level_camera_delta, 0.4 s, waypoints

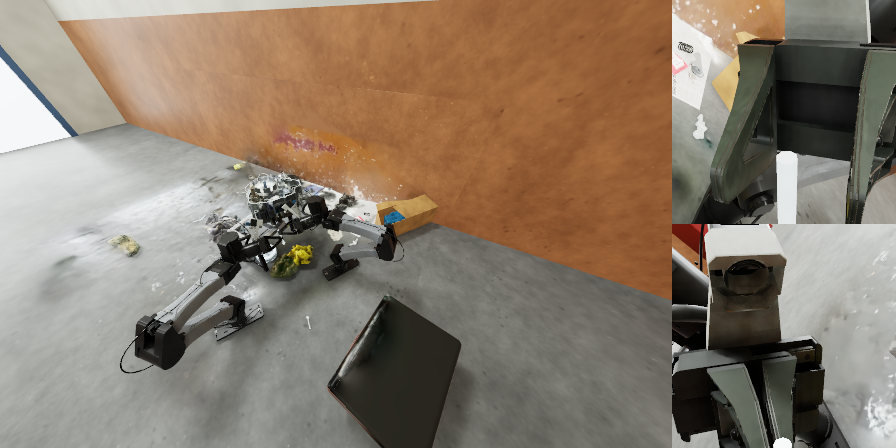R -227 600 574, -91 15 -38, -17 71 68, 42. L -231 617 550, 83 6 55, 41 -73 -55, 5. Camera 903, 0 69 72, 100 0 0

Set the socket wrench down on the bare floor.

R552553569522532477501 L403511455474454509495
